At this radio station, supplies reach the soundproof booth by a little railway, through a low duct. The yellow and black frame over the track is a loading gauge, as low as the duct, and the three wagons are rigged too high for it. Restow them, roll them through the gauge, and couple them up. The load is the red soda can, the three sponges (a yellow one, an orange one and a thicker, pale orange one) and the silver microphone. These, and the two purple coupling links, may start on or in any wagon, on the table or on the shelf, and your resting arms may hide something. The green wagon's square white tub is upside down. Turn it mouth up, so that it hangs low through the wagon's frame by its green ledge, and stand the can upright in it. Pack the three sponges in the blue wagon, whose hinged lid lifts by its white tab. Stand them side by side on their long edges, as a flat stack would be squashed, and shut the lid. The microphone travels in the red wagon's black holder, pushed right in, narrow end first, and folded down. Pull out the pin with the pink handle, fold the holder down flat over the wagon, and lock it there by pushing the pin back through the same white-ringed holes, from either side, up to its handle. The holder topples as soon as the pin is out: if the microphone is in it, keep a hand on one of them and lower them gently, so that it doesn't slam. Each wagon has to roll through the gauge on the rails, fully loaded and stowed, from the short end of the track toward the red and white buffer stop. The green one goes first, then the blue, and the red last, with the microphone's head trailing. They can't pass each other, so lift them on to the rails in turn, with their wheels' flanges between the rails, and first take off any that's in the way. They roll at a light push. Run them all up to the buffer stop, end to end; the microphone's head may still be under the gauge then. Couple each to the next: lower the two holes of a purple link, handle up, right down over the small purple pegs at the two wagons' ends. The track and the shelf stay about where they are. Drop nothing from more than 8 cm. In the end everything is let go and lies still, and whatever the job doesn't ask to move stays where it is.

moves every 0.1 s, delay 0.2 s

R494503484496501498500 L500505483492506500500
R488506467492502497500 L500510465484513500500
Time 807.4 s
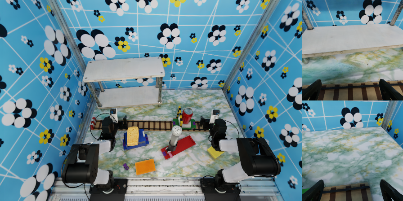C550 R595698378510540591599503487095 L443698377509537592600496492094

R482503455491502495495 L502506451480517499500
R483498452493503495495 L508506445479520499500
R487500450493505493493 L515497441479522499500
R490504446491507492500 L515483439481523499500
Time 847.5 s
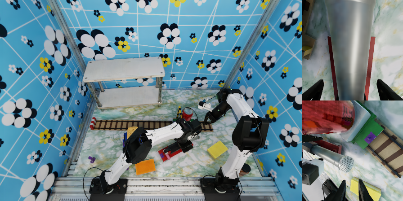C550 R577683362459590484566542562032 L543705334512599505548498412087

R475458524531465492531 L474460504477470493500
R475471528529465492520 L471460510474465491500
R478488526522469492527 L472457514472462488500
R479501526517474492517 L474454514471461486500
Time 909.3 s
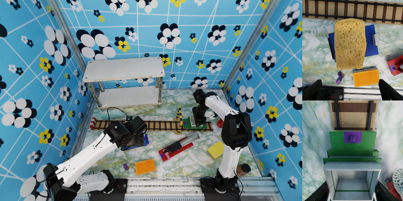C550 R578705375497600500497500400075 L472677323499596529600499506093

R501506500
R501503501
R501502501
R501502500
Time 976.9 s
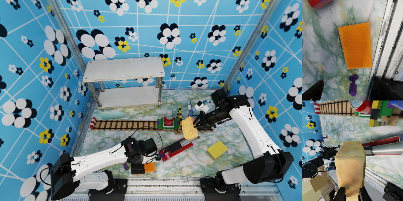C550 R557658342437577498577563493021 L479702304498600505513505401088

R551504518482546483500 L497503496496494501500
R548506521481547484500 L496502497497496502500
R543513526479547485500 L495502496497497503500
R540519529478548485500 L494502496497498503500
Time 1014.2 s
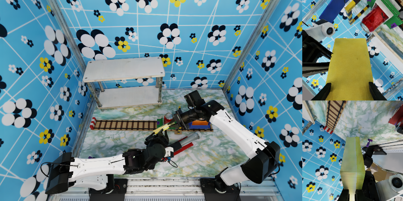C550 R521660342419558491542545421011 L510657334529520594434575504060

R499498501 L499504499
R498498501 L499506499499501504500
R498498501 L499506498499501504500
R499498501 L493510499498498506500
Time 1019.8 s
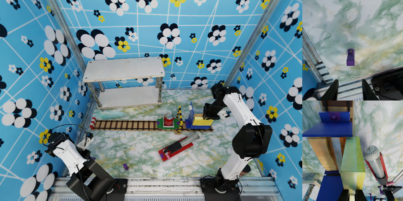C550 R583683365473596500498499400011 L405697309504599509595500468039

R501503512
R501501515
R501497519504501499490
R501494518505501499490
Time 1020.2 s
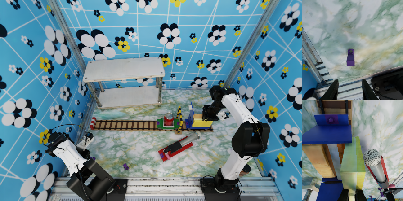C550 R583687366473596497497496400011 L405697309504599509595500468039

R501493515506501499490
R501498512505501499490
R501503511505501499490
R501508510505501499490
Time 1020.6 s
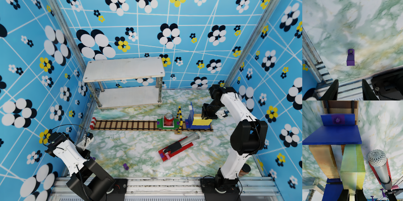C550 R583687369473596499497499400011 L405697309504600509595500468039

R501513507503501499490
R501516505
R501515505503501499490
R501515505503501499490
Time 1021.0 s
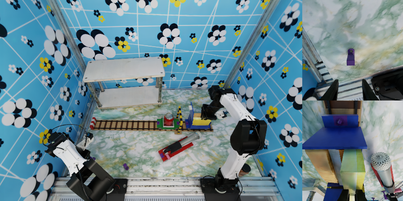C550 R583691369473596500497499400011 L405697309503600509595500468039

R501512506504501499490
R501511505503501499490
R501511502502501499490
R501506503
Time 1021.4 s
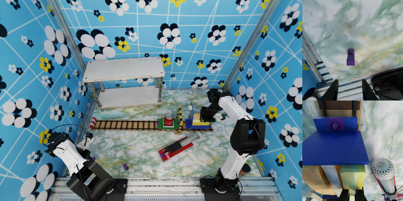C550 R583697369473596500497499400011 L405698309503600509595500468039

R501502503
R501499503
R501499503
R501499503
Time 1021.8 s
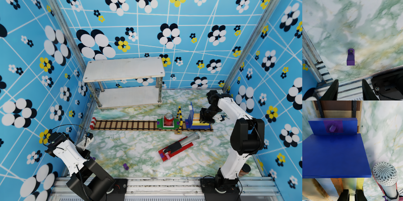C550 R583698369473596500497499400011 L405698309503600509595500468039

R501499503
R501499503
R501499503
R501499503
R501498503
R501499502
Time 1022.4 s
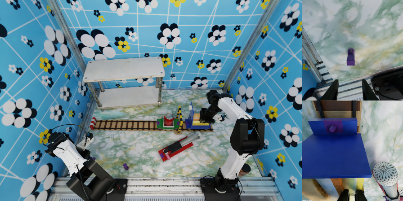C550 R583699369473596500496499400011 L405698309503600509595500468039

hold
hold
hold
hold
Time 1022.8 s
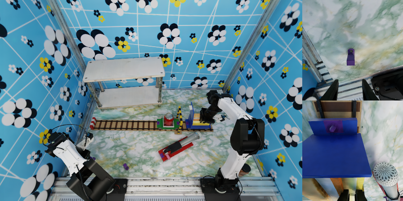C550 R583699369474597500496499400011 L405698309503600509595500468039

R500499499500500500519
R500499497500500500519
R499499497500500500515
R498497497
R498495491497499501500
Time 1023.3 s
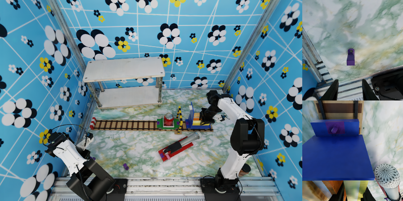C550 R583700369475597501496500400028 L405698309503600509595500468039

R498495485494499501500
R503482488496498500500
R507470491498496499500
R504455490504490497500
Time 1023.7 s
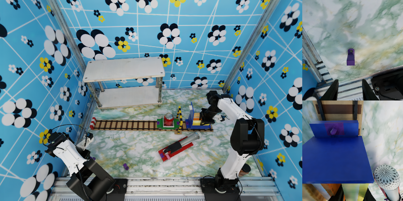C550 R584700368476597500496499400028 L405698309503600509595500468039

R499446487510484495500
R495448477512477491500
R492453472512472488500
R488459469513467485500
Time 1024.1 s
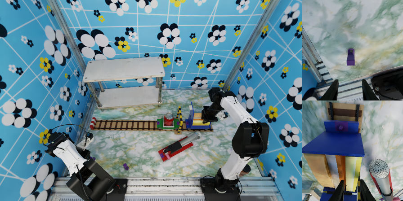C550 R584686367481598507508509401028 L405698309503600509595500468039

R488464467513464482500
R489466467514462479500
R491466471515462477500
R493467475515463474500
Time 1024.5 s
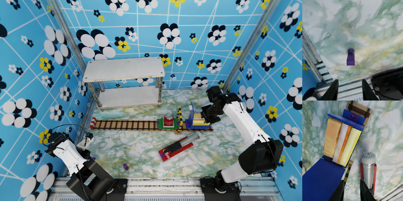C550 R577672358491598520543522413028 L405698309503600509595500468039

R494469479515464472500
R495470482515466470500
R496471484516467469500
R497471486516468467500
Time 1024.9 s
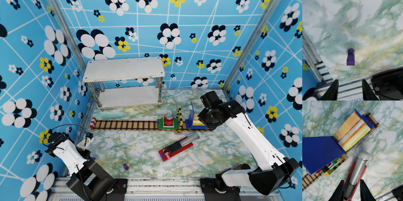C550 R569661350502592538578522441028 L405698309503600509595500468039

R497471488517469466500
R496471491518471464500
R496472493518473463500
R495472496519475461500
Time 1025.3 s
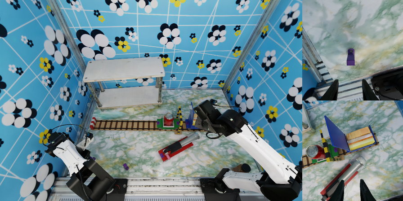C550 R563653343510581557597504477028 L405698309503600509595500468039

R495473499519477460500
R494474502520479459505
R492474504521480459505
R489474508522482458500
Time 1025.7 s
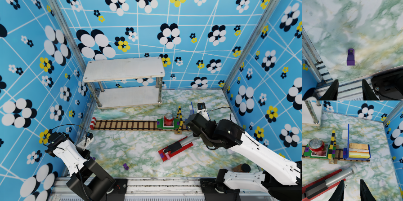C550 R556648339517565574595470504031 L405698309503600509595500468039

R486474510523484458500
R483475515523488458500
R481475517522491459500
R486479520520496462500
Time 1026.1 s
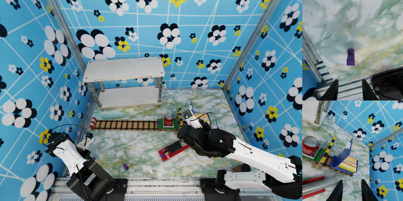C550 R551647340521541589572432514033 L405698309503600509595500468039

R491482520518500466500
R499485519515504471500
R504486519513506476500
R506486519511507481500
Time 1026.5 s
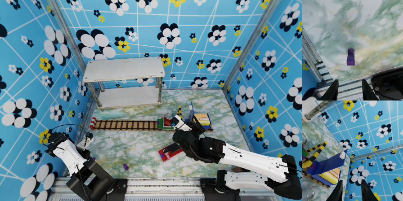C550 R547650344525517595538408506033 L405698309503600509595500468039

R507488519510507484500
R505494521508507484500
R503502524507507483500
R501516532503507480500
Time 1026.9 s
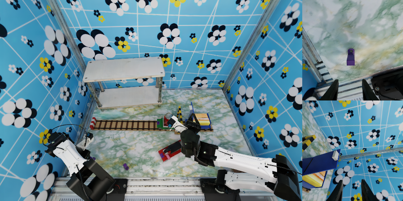C550 R549653350533503594517401498033 L405698309503600509595500468039

R501523538501507480500
R502523538500506484500
R503521534499504488500
R500507521501500495500
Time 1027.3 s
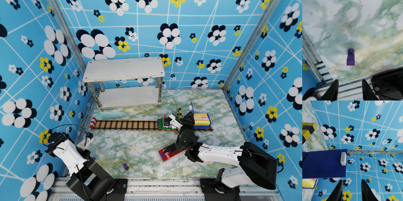C550 R551667361545497589490400502033 L405698309503600509595500468039

R496496513503498499500
R493490508504497502500
R492492507504496502500
R492494507503497501500
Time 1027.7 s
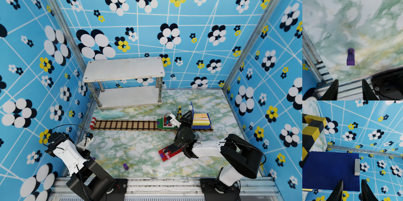C550 R553670365547496588485401504033 L405698309503600509595500468039

R492495507502497501500
R493495506502497501500
R495495505
R498498503
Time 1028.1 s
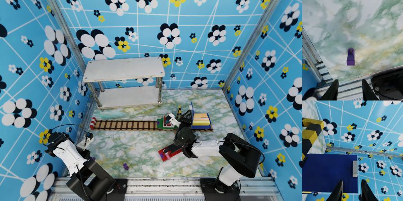C550 R552669366546495589486401502033 L405698309503600509595500468039

hold
hold
hold
hold
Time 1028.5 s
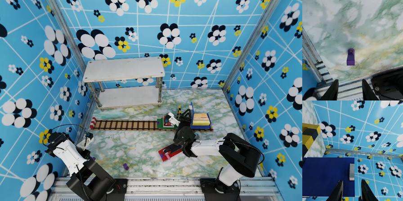C550 R551669366544494589486401501033 L405698309503600509595500468039

R504500510500499500500
R507500520500498499500
R510500523500499499500
R508501520499499499500
R502502511
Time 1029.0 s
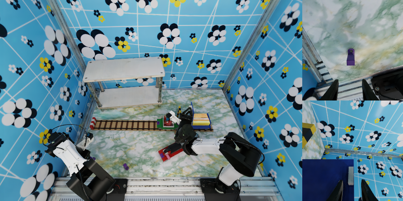C550 R555668371546493589486401500033 L405698309503600509595500468039

R499502505
R498503501
R498502500
hold
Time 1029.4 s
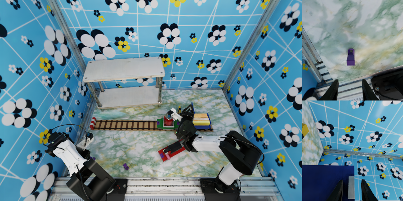C550 R555668374544494589485401500033 L405698309503600509595500468039

R500501500499500501474
R500500500500500501474
R500499500500500501488
hold
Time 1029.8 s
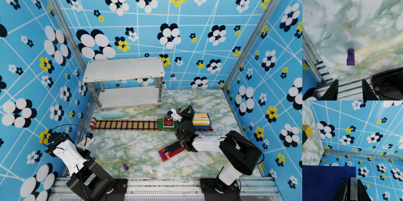C550 R555668374544494590486401501009 L405698309503600509595500468039

hold
hold
R501500499
hold
hold
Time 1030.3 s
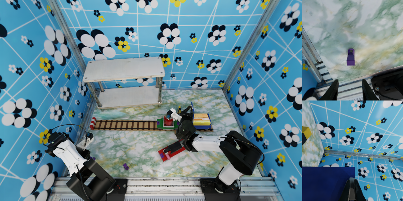C550 R555668374544495590486401501009 L405698309503600509595500468039

hold
R509510500497498514500
R518520501494496529500
R527520501494496538500
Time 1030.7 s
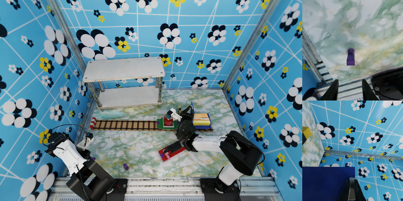C550 R555668374544496590489401500009 L405698309503600509595500468039

R529520501494496541500
R526521501495495541500
R523522502495495542500
R520523502496494542500
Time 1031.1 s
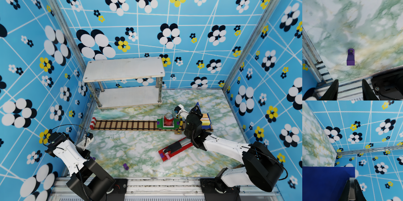C550 R566666374542513590529404501009 L405698309503600509595500468039

R516524503496493543500
R514525503497493543500
R513525502499493543500
R511525502501493543500
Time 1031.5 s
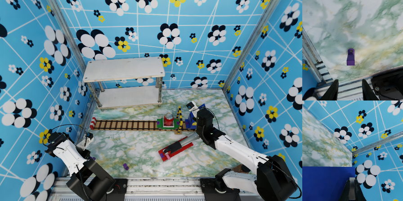C550 R577669375532530590565424502009 L405698309503600509595500468039

R508524502502493543500
R508526502502494541500
R508526502503495539500
R504523502503495534500
